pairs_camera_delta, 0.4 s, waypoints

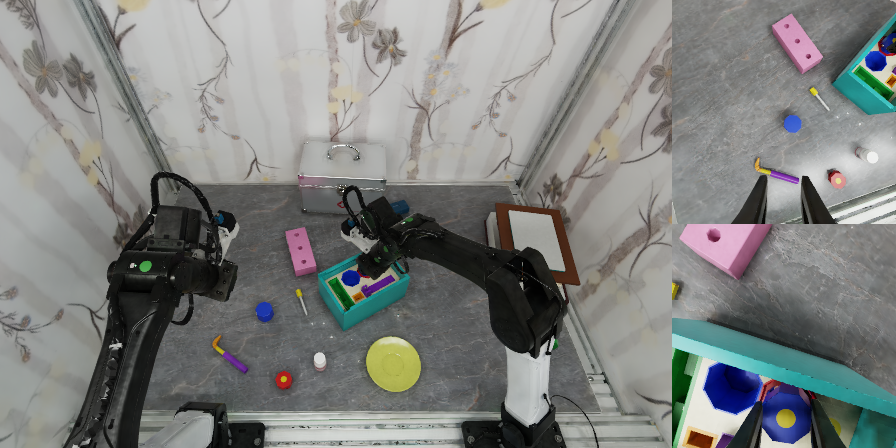R 79 105 932, -29 38 88, 67 -58 47, 35. L -212 102 712, 17 15 97, 95 25 -20, 25. Camera 881, 0 -63 -78

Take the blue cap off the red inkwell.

R: position x=+2 y=-20 z=-26 rotation rx=+0.1 ry=+0.1 rz=+0.0 grip=-35 | L: position x=+0 y=+0 z=+0 rotation rx=-0.1 ry=+0.0 rz=+0.0 grip=+1
